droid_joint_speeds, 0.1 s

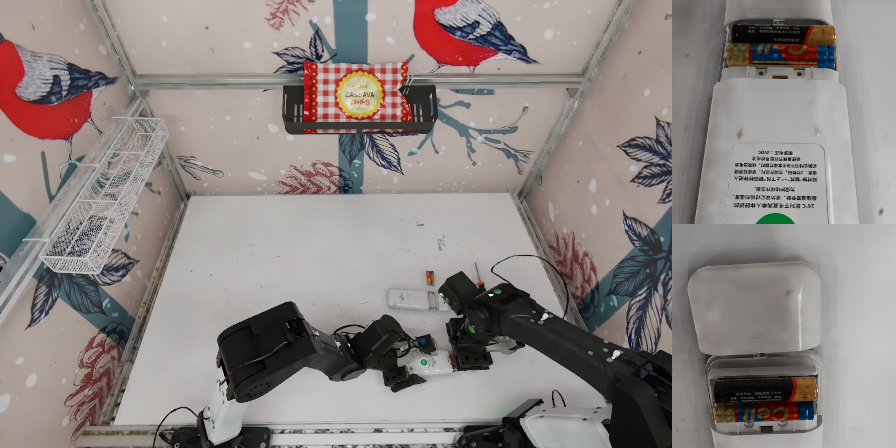R joints 29 74 45 -61 0 117, 168 -215 67, 0 1 -100, -100 -4 0, 57. L joints -63 113 47 27 18 13, 165 -127 17, 6 -79 -60, -100 -8 1, 73. Camera -126 70 885, 64 -1 -77, -1 -100 0

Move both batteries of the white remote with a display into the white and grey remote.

[0.00, 0.00, 0.00, 0.00, 0.00, 0.00, 0.37, 0.00, 0.00, 0.00, 0.00, 0.00, 0.00, 0.25]
